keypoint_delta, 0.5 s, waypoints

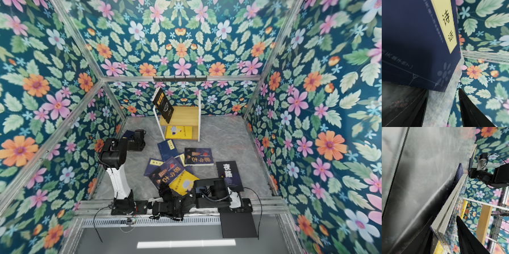R -173 861 221, -44 47 77, -28 -88 38, 41. L -453 858 592, -57 52 64, -31 -86 41, 56. Camera 891, 0 77 64, 100 0 0

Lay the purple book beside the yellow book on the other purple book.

R498497510493490504499496499 L496499497497498500499505493
